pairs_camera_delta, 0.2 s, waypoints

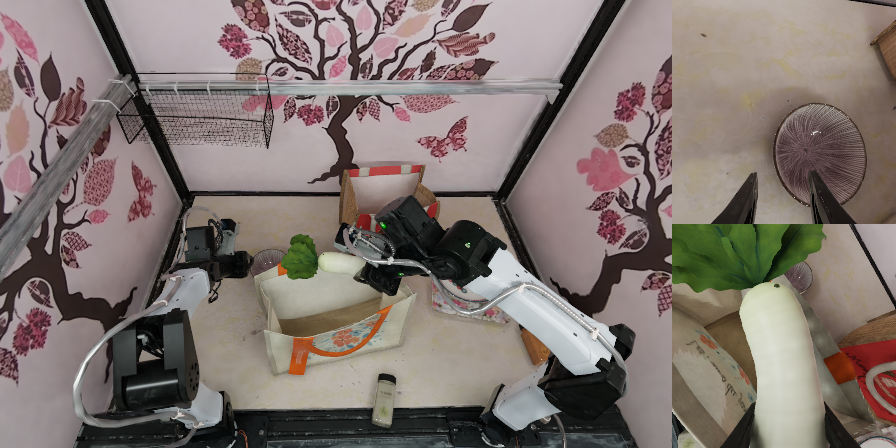R 55 91 685, -52 24 82, 38 -80 47, 42. L -255 101 931, 26 -3 97, 97 -2 -26, 36. Camera 896, 2 -64 -77

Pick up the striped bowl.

R: position x=-8 y=+7 z=-5 rotation rx=-0.4 ry=-0.5 rz=-1.4 grip=-11 | L: position x=+0 y=+0 z=+0 grip=+1
